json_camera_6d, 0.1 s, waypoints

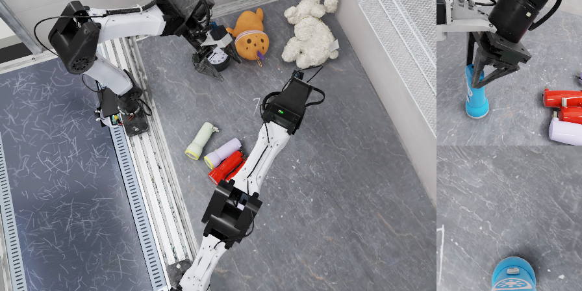R 193 -108 1028, 18 -23 96, 94 32 -10, 38. L 28 -211 962, 71 70 9, -66 70 -29, 76. Camera 1051, 0 -31 -95
{"right": {"position": [0.193, -0.108, 1.028], "rotation": [0.278, -0.920, -0.277, 0.943, 0.316, -0.102], "gripper": 0.038}, "left": {"position": [0.028, -0.211, 0.962], "rotation": [0.262, -0.143, -0.954, -0.658, 0.697, -0.286], "gripper": 0.076}}

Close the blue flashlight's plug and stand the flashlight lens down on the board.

{"right": {"position": [0.190, -0.100, 1.042], "rotation": [0.295, -0.920, -0.257, 0.939, 0.329, -0.099], "gripper": 0.000}, "left": {"position": [0.029, -0.221, 0.963], "rotation": [0.230, -0.142, -0.963, -0.622, 0.740, -0.258], "gripper": 0.076}}
